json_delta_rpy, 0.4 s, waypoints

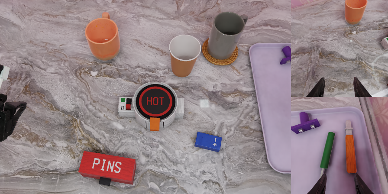R 343 -475 43, 69 -2 -72, -6 -100 -3, 46. L 262 307 158, 69 -22 -69, -36 -93 -6, 46. Camera -5 1 723, 45 2 -89, 1 -100 -2

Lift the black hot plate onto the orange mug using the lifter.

{"right": {"position": {"x": 17.2, "y": -15.0, "z": 22.5}, "rotation": {"roll": -1.5, "pitch": -4.8, "yaw": -1.2}, "grip": 0.48}, "left": {"position": {"x": -1.0, "y": -18.5, "z": 6.5}, "rotation": {"roll": -4.3, "pitch": -1.4, "yaw": -4.3}}}
